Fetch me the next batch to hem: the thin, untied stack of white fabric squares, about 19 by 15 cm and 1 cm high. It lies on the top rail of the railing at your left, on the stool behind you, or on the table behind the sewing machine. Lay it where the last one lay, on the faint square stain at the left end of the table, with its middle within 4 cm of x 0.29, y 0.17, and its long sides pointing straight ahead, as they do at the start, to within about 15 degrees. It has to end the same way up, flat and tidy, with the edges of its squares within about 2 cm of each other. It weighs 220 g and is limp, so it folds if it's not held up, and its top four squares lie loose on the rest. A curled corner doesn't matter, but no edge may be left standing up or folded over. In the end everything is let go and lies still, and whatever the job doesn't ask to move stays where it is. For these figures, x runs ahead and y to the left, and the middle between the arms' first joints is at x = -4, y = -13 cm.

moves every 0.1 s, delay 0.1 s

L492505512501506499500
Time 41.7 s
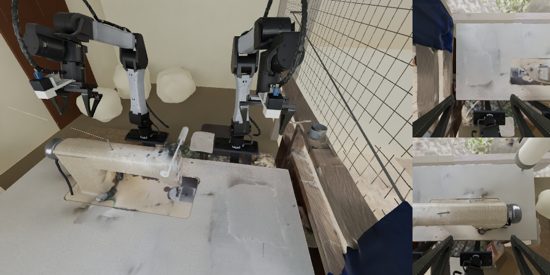C539 R399575370493589454401501517093 L537577349494589454401501515093

L483510523502512498500
L479511529502515498500
L477510534501517497500
L476511536502519497500
L478513533503517498500
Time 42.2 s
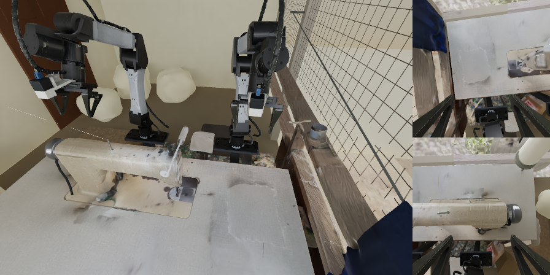C539 R399575370493589454401501517093 L531580357490589456404504529093

L478514534504518497500
L478516536505519497500
L481515534505517497500
L483515536505517497500
L482516537505518497500
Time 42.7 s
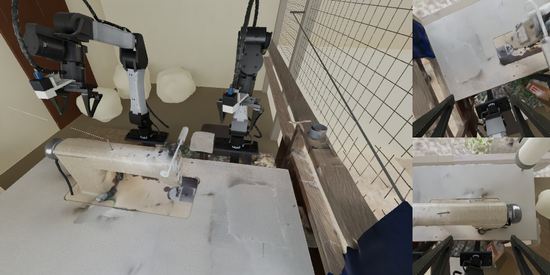C539 R399575370493589454401501517093 L521585369483591462414506551093

L485515533505516497500
L485515534505516497500
L485516535506517497500
L488515530506514497500
L489516532506515497500
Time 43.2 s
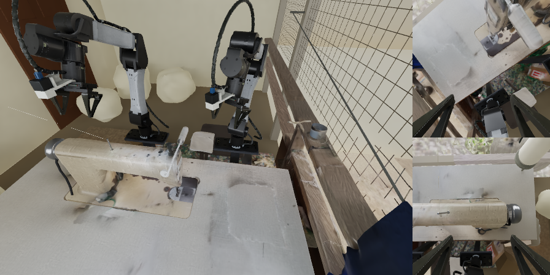C539 R399575370493589454401501517093 L513590381477592470431506572093

L488517534507516497500
L491515529506513497500
L491515531507513497500
L490517533507514497500
L492515528507511497500
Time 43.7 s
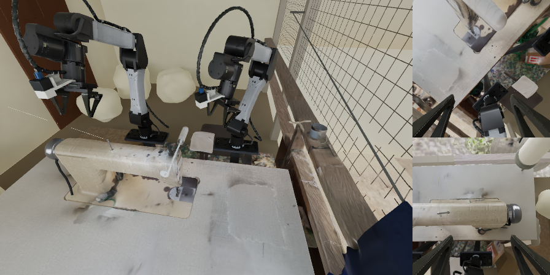C539 R399575370493589454401501517093 L507595392473594480449504586093

L493516529507512496500
L492516531507513496500
L488520539508519495500
L487521540509519495500
L487520539508518495500
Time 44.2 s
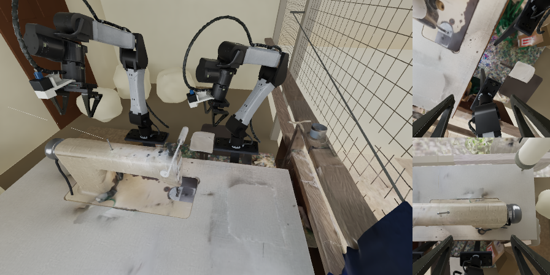C539 R399575370493589454401501517093 L502603406475597496477498597093

L486521539509518495500
L490515527507511496500
L491515527507511496500
L490515531507513496500
L492514528507512496500
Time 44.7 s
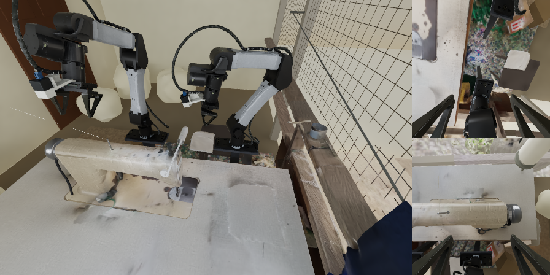C539 R399575370493589454401501517093 L497609417480598506498493600093

L492516530507512495500
L491517532507513495500
L493515530507512495500
L493516531507513495500
L492518533508514495500
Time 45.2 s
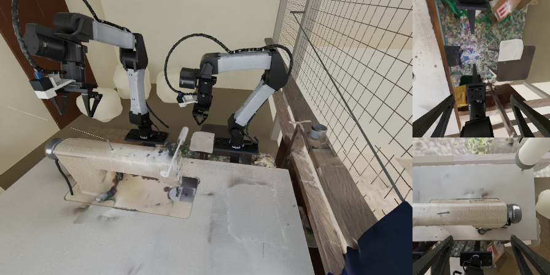C539 R399575370493589454401501517093 L493616428489598516518486597093

L495516530507513495500
L495518533507514494500
L494519535508515494500
L496517532507515495500
L496519533508515494500
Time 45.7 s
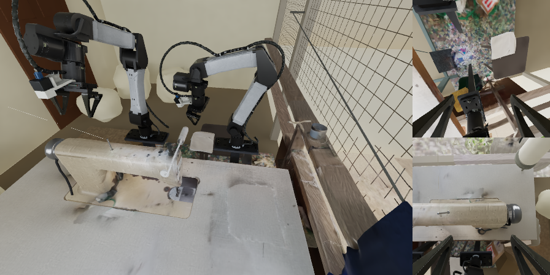C539 R399575370493589454401501517093 L489623440499597523534479592093

L496519535508517495500
L498517531508515494500
L497519533508516494500
L495518535509517494500
L496515532509516495500
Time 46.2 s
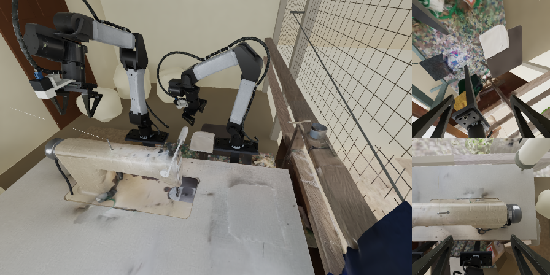C539 R399575370493589454401501517093 L486632451510595528549471582093

L493515535510516495500
L491514536511517496500
L491512534510516496500
L492516535511516495500
L492518535511517494500
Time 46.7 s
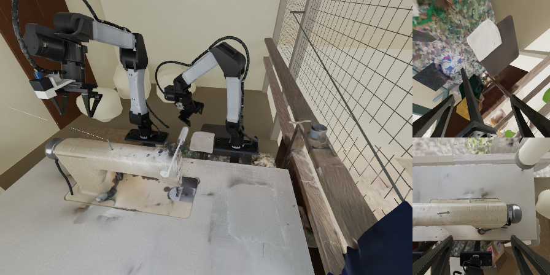C539 R399575370493589454401501517093 L483641462523592532563461568093

L493516533511515495500
L494519533511516494500
L494519533512516494500
L493519532511516493500
L494522532511516493500
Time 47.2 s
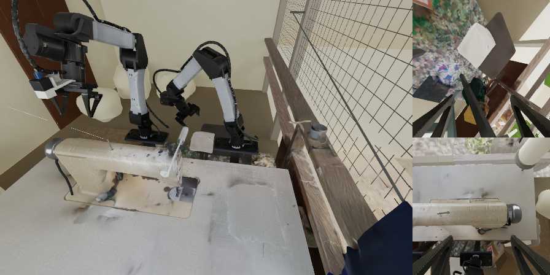C539 R399575370493589454401501517093 L478651474533588535572452551093

L496523531512516492500
L497522530512516492500
L499524529512516491500
L501524528511516490500
L503523526510515490500
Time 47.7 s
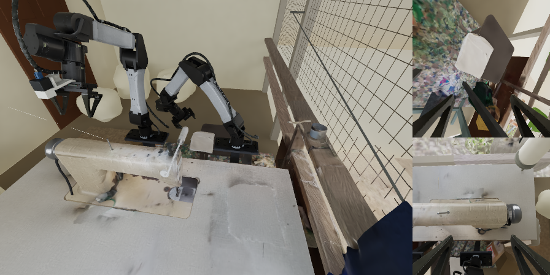C539 R399575370493589454401501517093 L471663485543582537578446530093

L505525525510515489500
L508526523510515488500
L508528524510515488500
L512530521509513488500
L514530520508512487500
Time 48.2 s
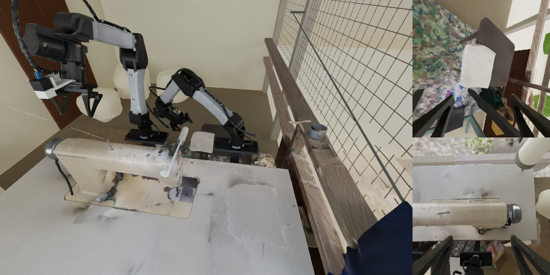C539 R399575370493589454401501517093 L466677496552577537580441508093

L516528517507510487500
L516519512505507488500
L519515507503504488500
L519511505501503489500
L517511506501502490500
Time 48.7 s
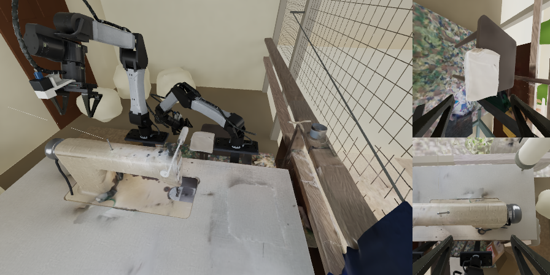C539 R399575370493589454401501517093 L466689503559572536579438494093

L518512504500501490500
L519510502500501490500
L517508501500500490500
L516506502500500491500
L516505502500500491500
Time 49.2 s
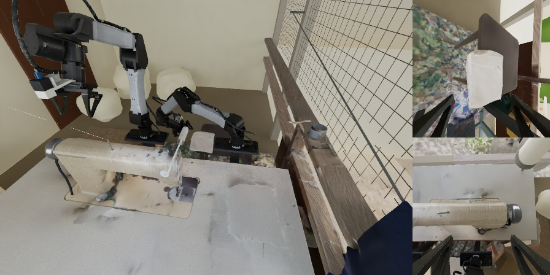C539 R399575370493589454401501517093 L466695505560571536578438491093

L516505501499500491500
L516506501499500490500
L516504500499500490500
L517501498499500490500
L518498496499499490500
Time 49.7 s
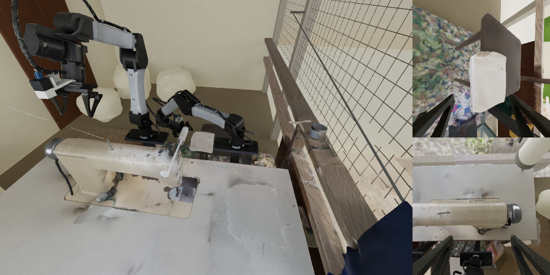C539 R399575370493589454401501517093 L466698507560571536578438490093

L517496497499499490500
L517497497499499491500
L516496498499499491500
L515497497499500492500
L512498497499500493500
